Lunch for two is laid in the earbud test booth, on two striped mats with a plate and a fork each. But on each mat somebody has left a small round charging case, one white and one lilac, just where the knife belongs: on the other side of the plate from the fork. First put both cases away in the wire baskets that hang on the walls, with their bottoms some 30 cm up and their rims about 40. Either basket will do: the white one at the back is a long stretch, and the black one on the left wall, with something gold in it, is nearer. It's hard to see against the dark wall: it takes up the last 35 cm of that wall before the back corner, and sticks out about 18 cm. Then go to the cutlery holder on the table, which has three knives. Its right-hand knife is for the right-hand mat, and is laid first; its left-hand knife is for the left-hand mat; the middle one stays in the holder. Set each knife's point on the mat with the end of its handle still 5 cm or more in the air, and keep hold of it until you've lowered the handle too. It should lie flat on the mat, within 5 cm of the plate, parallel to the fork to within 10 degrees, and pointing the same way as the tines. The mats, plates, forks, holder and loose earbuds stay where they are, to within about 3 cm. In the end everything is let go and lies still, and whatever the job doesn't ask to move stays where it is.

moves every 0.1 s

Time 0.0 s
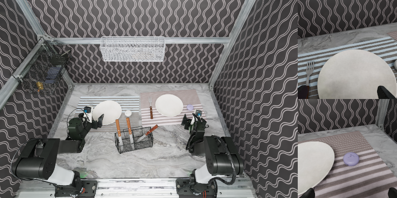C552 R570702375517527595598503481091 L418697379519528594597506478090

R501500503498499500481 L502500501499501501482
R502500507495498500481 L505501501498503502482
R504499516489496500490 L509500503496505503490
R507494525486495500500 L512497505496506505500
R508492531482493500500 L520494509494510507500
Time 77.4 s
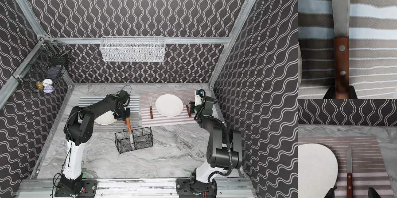C552 R573694397495548587600499507042 L462723381515598511599484505016

L496500501506501507500
L496502501506500507500
L496502501504500506500
L496502501504500505500
L496501501503500504500
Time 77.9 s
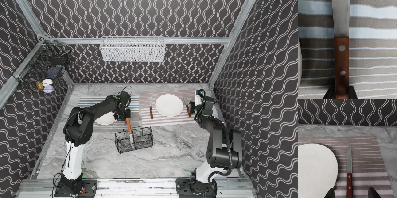C552 R573694397495548587600499507042 L462723381513598514599487504016

L496502501502500504500
L496502501502500504500
L496502501502500504500
L496502501502500504500
L496501501502500504500
L496501501502500504500
L496501501502500504500
L496501501502500504500
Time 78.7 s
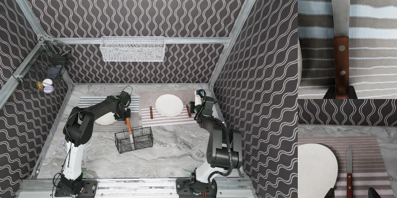C552 R573694397495548587600499507042 L462723381512598514599487504016

L496501501502500504500
L496501501502500503500
L496501501501500503500
L496501501501500503500
L496501501501500503514
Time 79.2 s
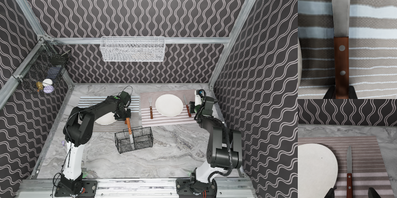C552 R573694397495548587600499507042 L462723381512598515599488504018

L496501501501500503511
L495502501501499503507
L494502500500499504500
L494502500500499504500
L494502500500499504500
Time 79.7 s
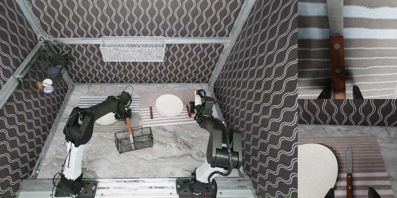C552 R573694397495548587600499507042 L463723381512598516599487503027

L495492501503499502515
L496481503505499501515
L498460505509499498509
L501440508514500495500
L503425509517500492500
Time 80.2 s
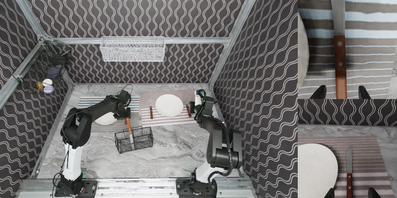C552 R573694397495548587600499507042 L462715382512597522599487502042

L504421509518500491500
L503435506515500493500
L502451504511500495500
L501469503507500497500
L501478503505500497500
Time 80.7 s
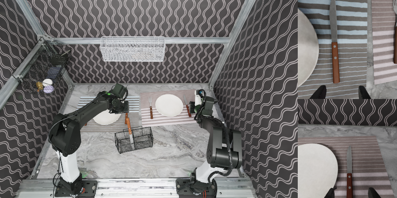C552 R573694397495548587600499507042 L463699383518592534598481501042

L502480503505500497500
L502480504505500497500
L502480504505500497500
L502480504505500497500
L502480504505500497500
L502480504505500497500
L502481504505500497500
L502486504504500498500
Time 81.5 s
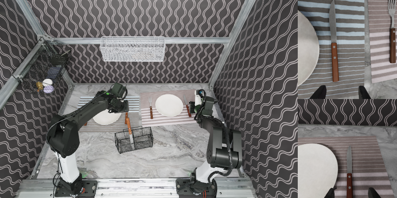C552 R573694397495548587600499507042 L463695383519591536598479500042

L502492504
L502496504
L502497504
L502497504
L502497504
L502497504
L502496504
L502497503
L502498503
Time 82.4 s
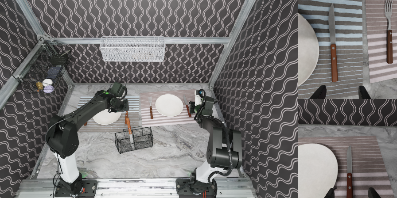C552 R573694397495548587600499507042 L463694384520591537598479500042

L501499502
L501499502
L501499502
L501499502
L501499502
L501499502
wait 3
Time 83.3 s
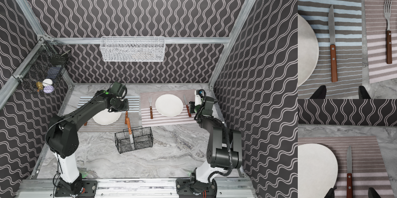C552 R573694397495548587600499507042 L463694384520590538598478500042

hold
hold
hold
hold
hold
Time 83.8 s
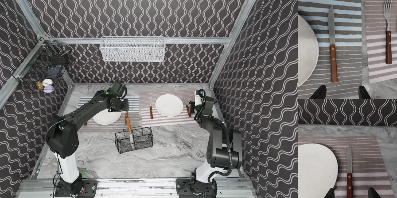C552 R573694397495548587600499507042 L463694384520590538598478500042

hold
hold
hold
hold
hold
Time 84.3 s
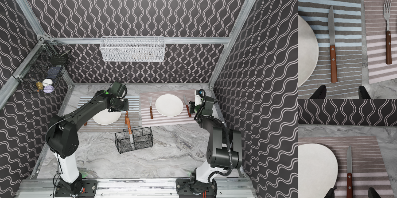C552 R573694397495548587600499507042 L463694384520590538598478500042

done
